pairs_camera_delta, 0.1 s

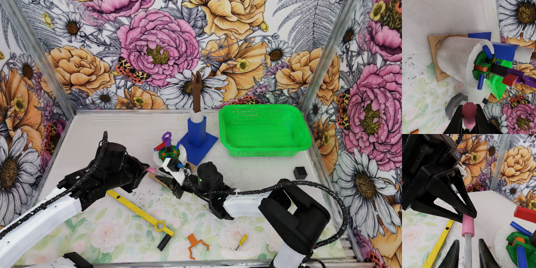R -132 131 801, -92 -23 32, 37 -76 53, 24. L -184 114 804, 41 -5 91, 36 -91 -21, 15. Camera 876, 0 -65 -76

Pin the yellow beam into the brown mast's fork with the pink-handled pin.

R: position x=+0 y=+1 z=+1 rotation rx=+0.0 ry=-0.3 rz=-0.5 grip=-24 | L: rotation rx=+0.1 ry=+0.0 rz=+0.0 grip=-15
